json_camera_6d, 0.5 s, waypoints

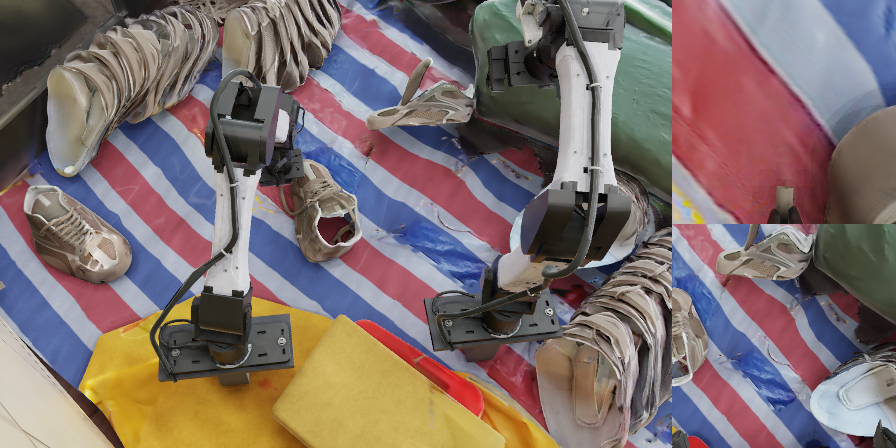R 287 -226 1044, -8 5 100, 99 -8 9, 92. L -123 -93 1464, -4 32 95, 99 -12 9, 3. Camera 1232, 1 -52 -85
{"right": {"position": [0.287, -0.226, 1.044], "rotation": [-0.089, -0.995, 0.041, 0.993, -0.085, 0.088], "gripper": 0.092}, "left": {"position": [-0.123, -0.093, 1.464], "rotation": [-0.143, -0.940, 0.311, 0.989, -0.121, 0.087], "gripper": 0.003}}

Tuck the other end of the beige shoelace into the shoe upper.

{"right": {"position": [0.287, -0.226, 1.043], "rotation": [-0.089, -0.995, 0.040, 0.992, -0.086, 0.088], "gripper": 0.092}, "left": {"position": [-0.087, -0.132, 1.333], "rotation": [-0.408, -0.887, 0.216, 0.912, -0.385, 0.143], "gripper": 0.000}}
